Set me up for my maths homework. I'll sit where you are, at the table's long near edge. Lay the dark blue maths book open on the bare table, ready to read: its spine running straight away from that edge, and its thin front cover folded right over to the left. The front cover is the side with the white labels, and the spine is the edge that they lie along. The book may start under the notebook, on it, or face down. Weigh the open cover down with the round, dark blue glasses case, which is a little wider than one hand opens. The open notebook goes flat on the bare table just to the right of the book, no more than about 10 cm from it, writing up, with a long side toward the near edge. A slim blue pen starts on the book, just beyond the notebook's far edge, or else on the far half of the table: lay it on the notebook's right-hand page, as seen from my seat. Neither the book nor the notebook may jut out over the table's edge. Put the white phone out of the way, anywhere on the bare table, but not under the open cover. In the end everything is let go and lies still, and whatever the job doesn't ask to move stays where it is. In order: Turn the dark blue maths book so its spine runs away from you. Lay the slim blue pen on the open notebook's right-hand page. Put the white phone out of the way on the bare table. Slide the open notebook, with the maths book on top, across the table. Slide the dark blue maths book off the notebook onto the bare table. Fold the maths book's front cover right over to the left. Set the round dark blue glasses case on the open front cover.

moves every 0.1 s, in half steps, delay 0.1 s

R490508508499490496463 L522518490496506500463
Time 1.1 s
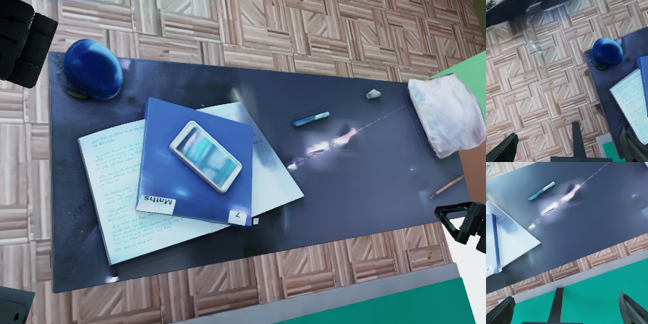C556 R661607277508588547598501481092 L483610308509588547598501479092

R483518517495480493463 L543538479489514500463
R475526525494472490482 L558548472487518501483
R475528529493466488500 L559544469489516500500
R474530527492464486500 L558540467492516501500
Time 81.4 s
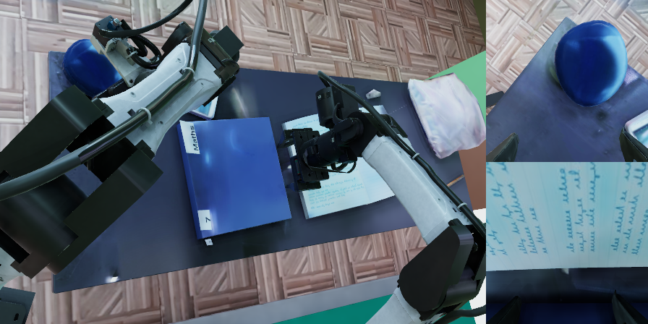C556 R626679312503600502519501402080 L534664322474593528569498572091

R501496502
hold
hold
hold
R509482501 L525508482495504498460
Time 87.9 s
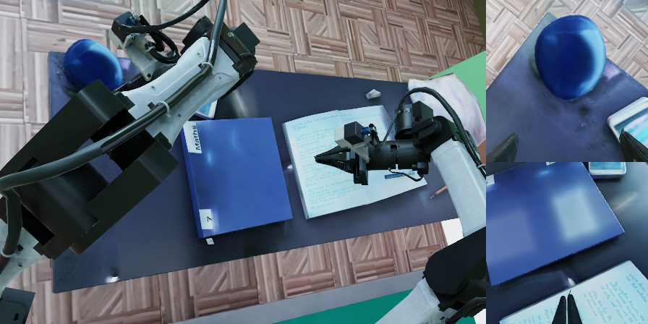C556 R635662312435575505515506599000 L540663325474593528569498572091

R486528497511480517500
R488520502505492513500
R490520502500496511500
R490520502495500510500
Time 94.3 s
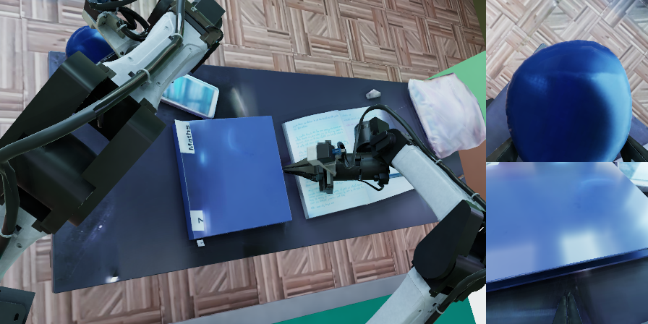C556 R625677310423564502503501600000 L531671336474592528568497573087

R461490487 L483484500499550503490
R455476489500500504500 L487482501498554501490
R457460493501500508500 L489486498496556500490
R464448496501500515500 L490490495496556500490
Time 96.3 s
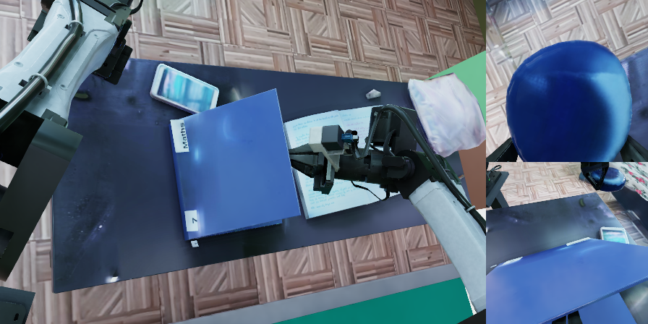C556 R596643304418556515517499598000 L514664340509593536595503469087

R438456477488524490500 L509484495501540491490
R436462477488526490500 L509484496501542491490
R432466479490528491500 L510480498501544491490
R436470479490526491500 L511478502503542490490
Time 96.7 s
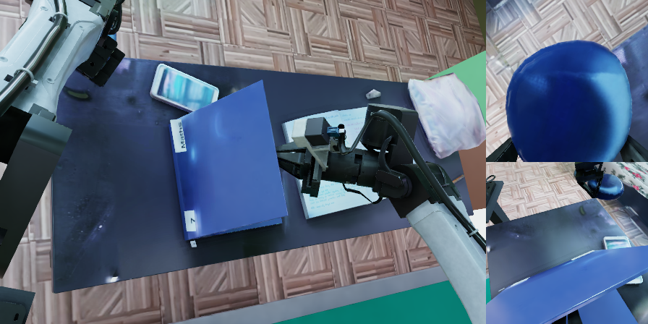C556 R584638302422559519525501597000 L511664339515594532588502453087

R436476477490528491500 L512472510506542489490
R431482481495528491500 L516470513506544489490
R435484482495528493500 L515474511506542489490
R437492481495528491500 L514478514506544489490
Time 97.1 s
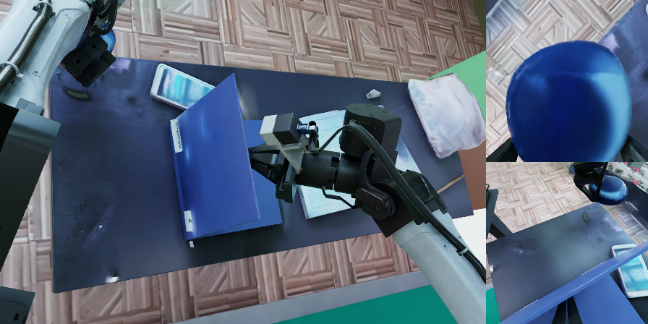C556 R571636298426563523532503595000 L509663340520594528578502438087

R436498484495530491500 L512482510505544490490
R441498486497526493500 L513486512503540490490
R440510489496526491500 L518494513502530489490
R438522494495526487500 L521502511500520489490
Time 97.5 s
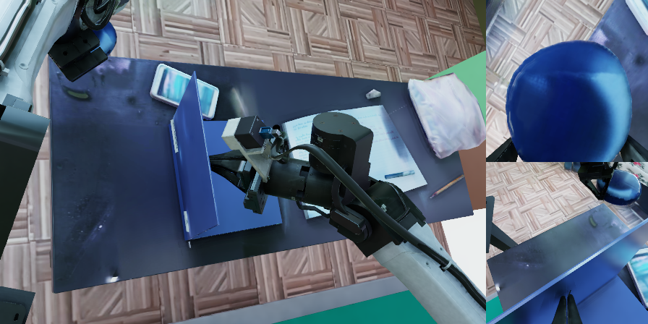C556 R560637294430566527539504592000 L507659341525594525566503425087

R441524497495522487500 L522504507498512488490
R439518502498520488500 L522502507498508488490
R435508508500518489500 L521502509499506487490
R436504507503516490500 L519502510498504490490
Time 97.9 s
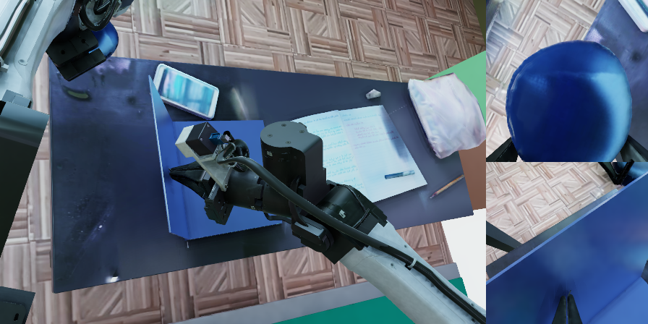C556 R550646291437573526544506589000 L507659341527593524562502422087

R439516502500514489500 L515502507498504490490
R442524501499512487500 L510500505500502494490
R448522503499510487500 L507498502
R449530502499510485500 L503498503
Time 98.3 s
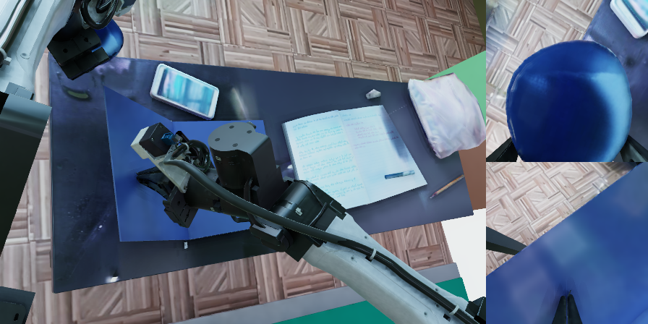C556 R540653290443579524546506588000 L509660342531593522561499421087

R450536504499508485500
R454532503501508487500
R460540502499508485500
R463544504498508484500
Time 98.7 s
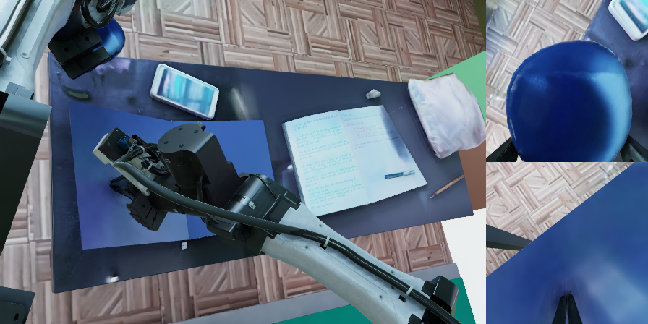C556 R534664288451585520547507588000 L510660342531592522560499420087

R469532508501506487500
R475534507502506489500
R479532508505506492500
R481514507507506495500
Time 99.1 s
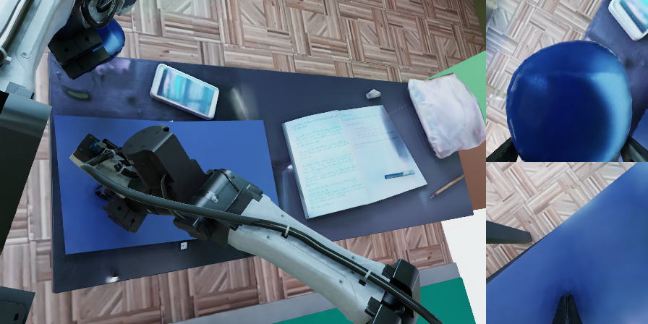C556 R531674288458589516548507587000 L510660342531592522560499420087

R483502506507506497500
R493478503507504497500
R499464498506504498500
R505454496506504498500
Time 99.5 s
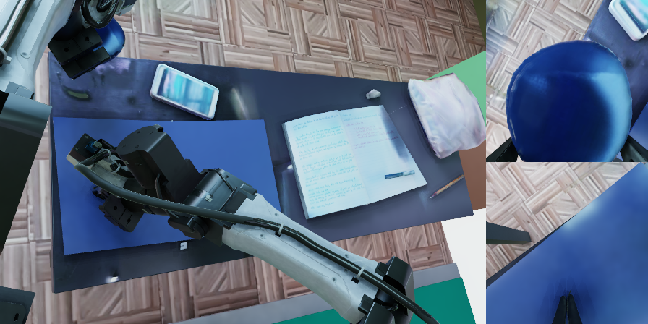C556 R531675288459590516549507587000 L510660342531592523560499420087

R505454496507504497500
R505448496508504499500
R502440499509504501500
R502434499510504503500
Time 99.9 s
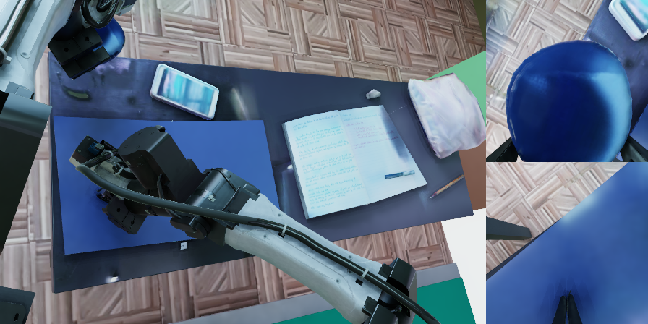C556 R533675286461591514549507587000 L510660342531592523561499420087

R499428503512504504500
R496424506513504506500
R496424506514504508500
R494424507514504508500
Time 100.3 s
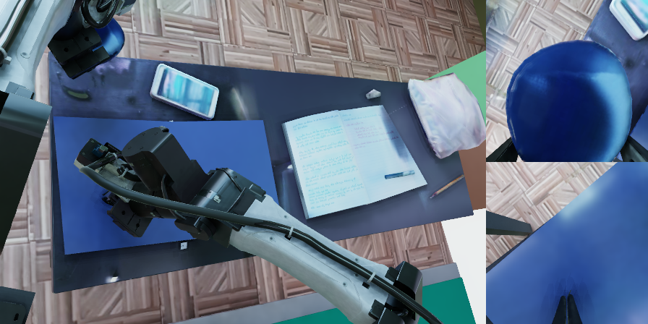C556 R534673285463592513549507587000 L510660342531592523561499420087

R496426506514504508500
R495432508513504506500
R495438508513504506500
R493442509513504506500
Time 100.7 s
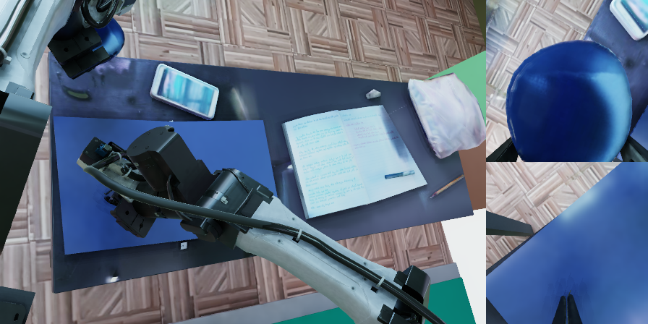C556 R535670285462592514549507587000 L510660342531592523561499420087

R491442510513504506500
R491442510513504506500
R491442510513504506500
R489446511513504506500
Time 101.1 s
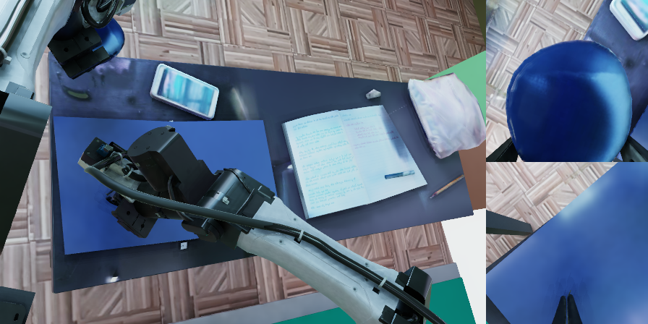C556 R535669285463592515549506587000 L510660342531592523561499420087

R491462505508502505500
R496484500
hold
R499508498
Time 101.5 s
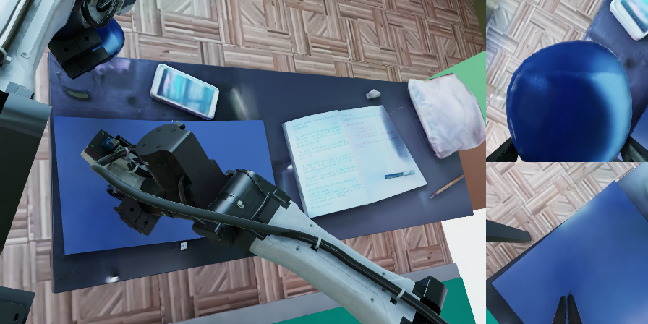C556 R534662286460589520550503586000 L510660342531592523561499420087

R499506498
R500506500
R500506500
R500506500
R500506500
R500506500
R500506500
R500506500
R470506501
R441506501
R416510500
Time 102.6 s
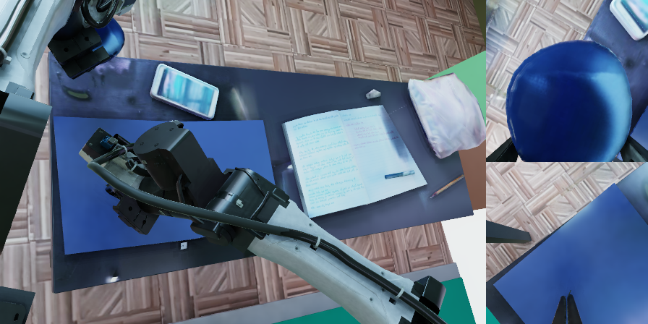C556 R531661287460589520550503587000 L510660342531592523561499420087

R415524490
R418528488498504494500
R422528487498504494500
R437538492497506493500
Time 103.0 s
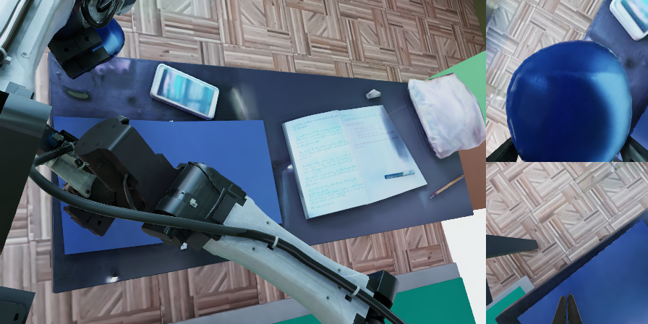C556 R516662285460590518548504588000 L510660342531592523561499420087

R454550496496506491500
R477568502493506488500
R491580505493504488500
R502570506496504491500
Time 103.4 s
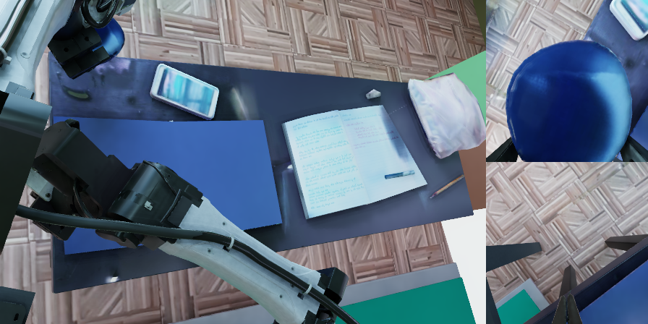C556 R508668283463592516549504587000 L510660342531592523561499420087

R506556504497502493500
R508536505
R514536503498502494500
R543544507496502489500
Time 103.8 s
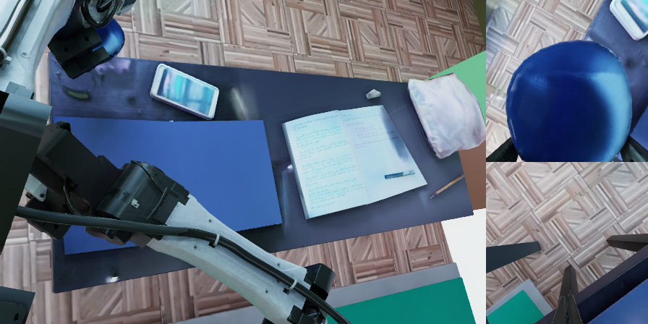C556 R507672284464592516549504587000 L510660342531592523561499420087

R575548512494502483500
R576528514494502485500
R578494530496500491500
R598498538497502486500
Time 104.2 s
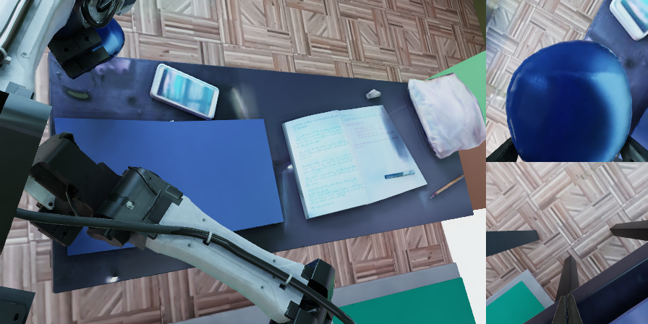C556 R513679282470595512549505587000 L510660342531592523561499420087

R588510533497502486500
R568518527499502485500
R549520522499502487500
R514510510503502492500
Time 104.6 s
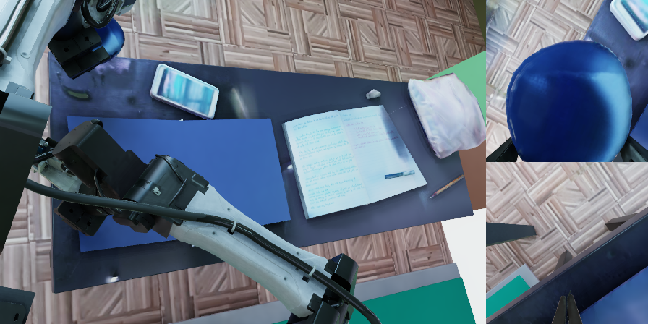C556 R520677284470595510549506587000 L510660342531592523561499420087

R485498506505502496500
R463488504506502500500
R467456504509502507500
R487432494507502508500
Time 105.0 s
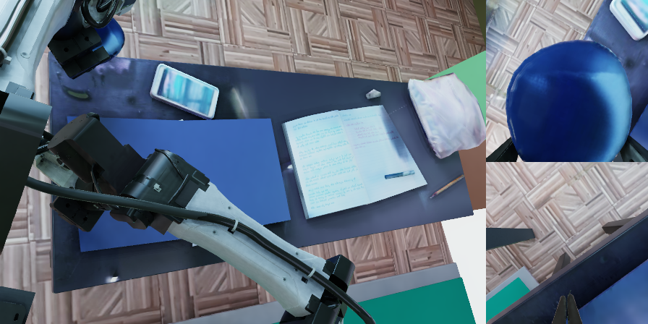C556 R517672286470594513550504587000 L510660342531592523561499420087

R517440500505502509500
R530436512509504512500
R538442511509504512500
R541462512505502507500
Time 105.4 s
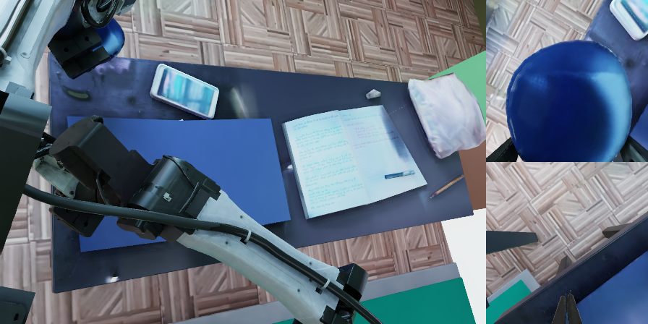C556 R517666284466593515549504587000 L510660342531592523561499420087

R542482514503502503500
R537494514
R534492511503500501500
R531484509
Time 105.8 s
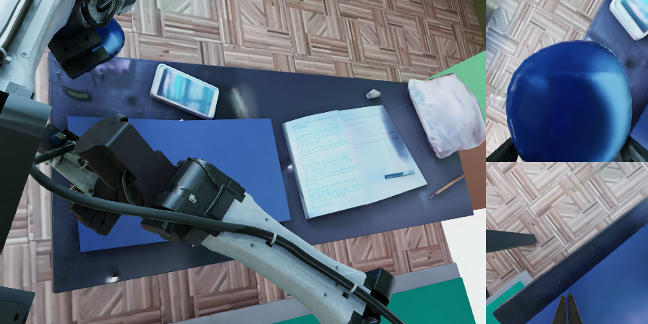C556 R521663285464592517550504586000 L510660342531592523561499420087

R532480511504500505500
R530480512504500505500
R525486510
R519490505
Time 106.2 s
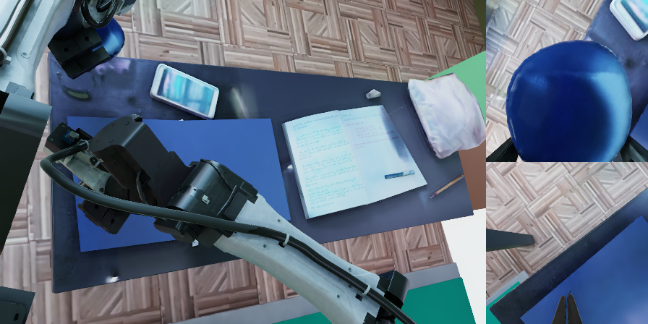C556 R523661286463591519551503586000 L510660342531592523561499420087

R517494504
R517494504
R515494505
R515492505
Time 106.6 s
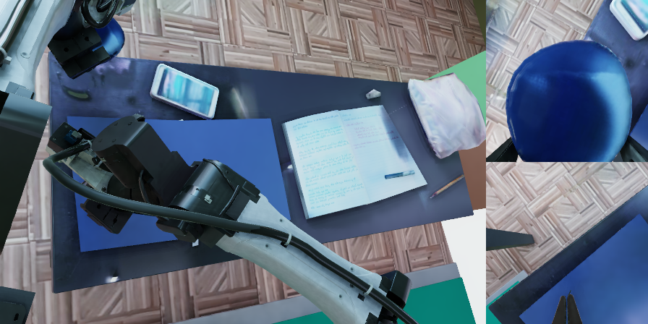C556 R524661286463591519551503586000 L510660342531592523561499420087

R510492505
R505494502
hold
R501504497
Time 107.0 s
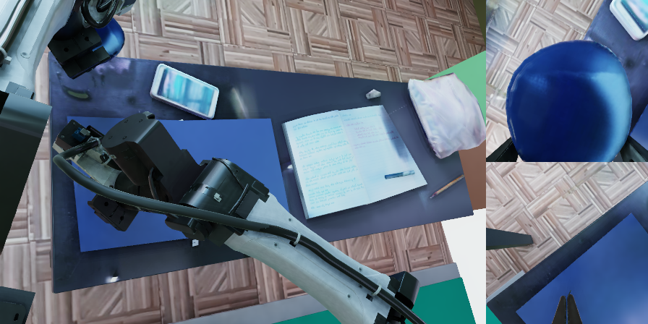C556 R525660287462591519551503586000 L510660342531592523561499420087

hold
hold
hold
hold
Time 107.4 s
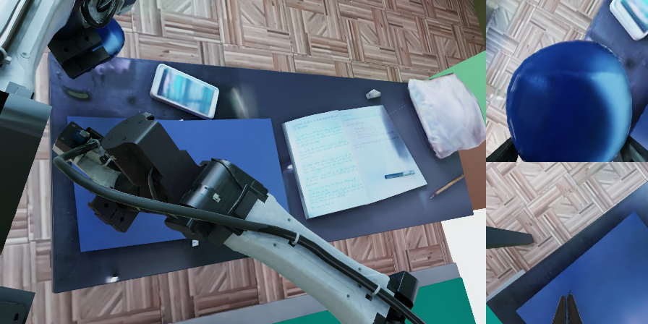C556 R526661286462591519550503586000 L510660342531592523561499420087

R524482501501512502540 L514502475
R550464502501524502540 L527502453
R563454504501532502540 L530504433
R570450510501536504540 L536496420
R577460511500538500540 L535488423
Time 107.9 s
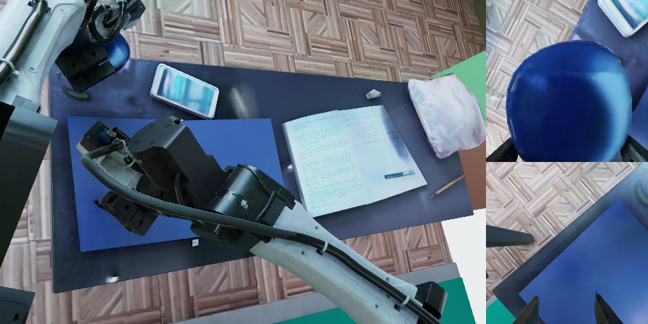C556 R532655285462590521557505582057 L513662337531593522560498420087

R577472511499538498524 L529492425
R582482512500536496509 L529496425
R588490507500534496500 L527500425
R593492509500532496500 L528500423
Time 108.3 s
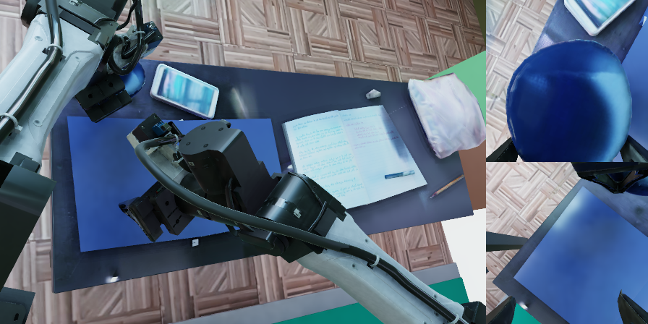C556 R544648286464589527569505573090 L520661326532592522559499420087

R594494511500530496500 L525500426
R591496514501526497500 L523500427
R590500513501524497500 L522502429498494501490
R566504511501518497500 L512502446498494501490
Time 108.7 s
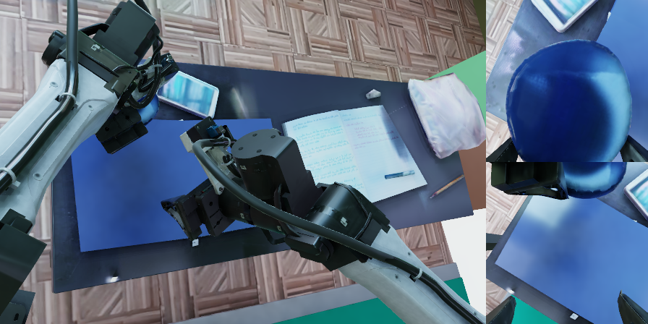C556 R560645287468589532577505563090 L526661316532592522559499419087

R564502510501516497500 L512504448500494500490
R569504508500516496500 L515508443501494502490
R586504508500518496500 L519508431
R565502507500514496500 L510506447501494502490
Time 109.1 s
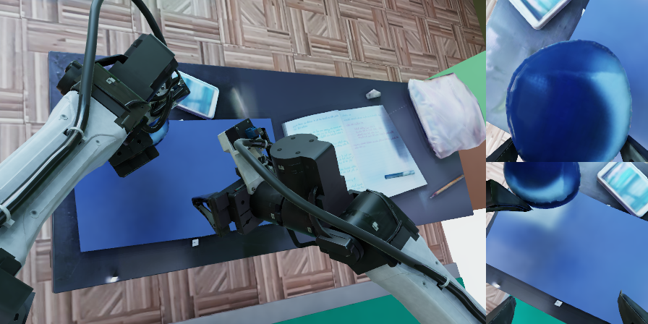C556 R572644288470589535583505556090 L531661308532592522559498419087

R564502505500512496500 L504512455501492502490
R569506506500510496500 L505520457501494502490
R585506504500514496500 L508526448
R562504504500510496500 L501520459
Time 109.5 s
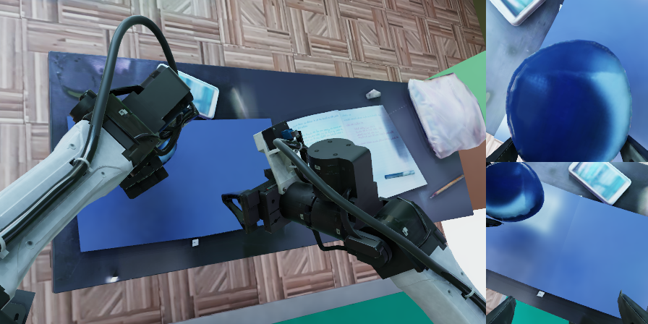C556 R584643290474588539587504549090 L535663301533592522559498419087

R559504503499508496500 L500524466501494502490
R567508502497508497500 L499530468501494502490
R584508502497512497500 L498540462500496504490
R559506499497506497500 L494532468500496504490
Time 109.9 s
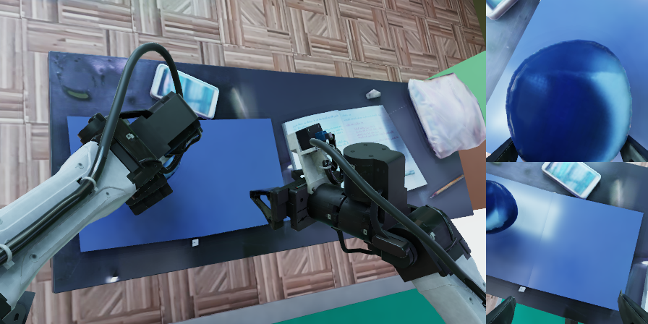C556 R596641291477587543591504542090 L538666296533592522560497420087

R558508495494506496500 L491528476501496504490
R565510497492506497500 L490530478501496504490
R581510499494510496500 L489534476500496504490
R557508498495506498500 L488528479500496504490
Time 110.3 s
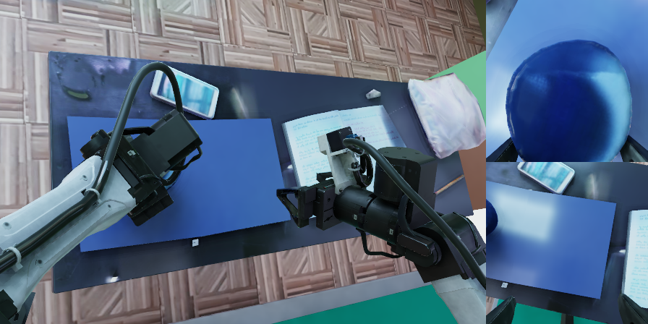C556 R608640292480587546594503535090 L540670293534591522560497420087

R556510496495506498500 L485526484500498506490
R565510497493506498500 L482526487500498506490
R580510497493510498500 L483530489498498507490
R554508496496506500500 L482528487498498507490
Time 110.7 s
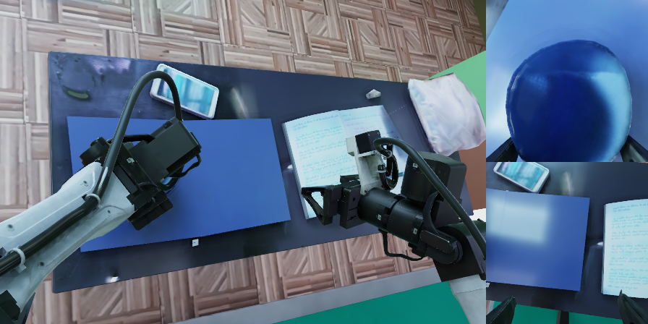C556 R620639293484586548596503528090 L540672292534591523560497420087

R552508497496504500500 L482526487498498507490
R561508498494506500500 L480522488498500507490
R577508499494508500500 L482520487498500507490
R554506501494504500500 L482520487498500507490
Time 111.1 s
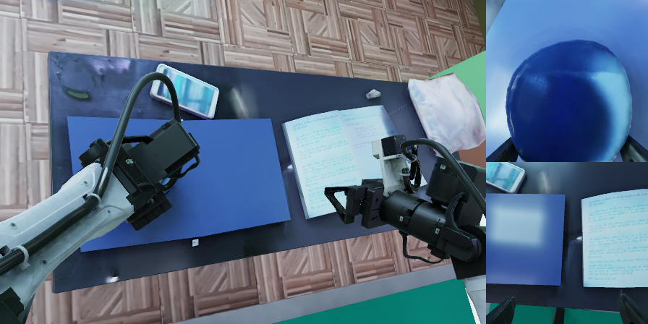C556 R632638293487586549598503521090 L540672292534591523561497421087

R553502503496504501500 L482520487498500507490
R560498507496506501500 L486514490498500507490
R577494511498508501500 L489510494
R554492513 L491508493
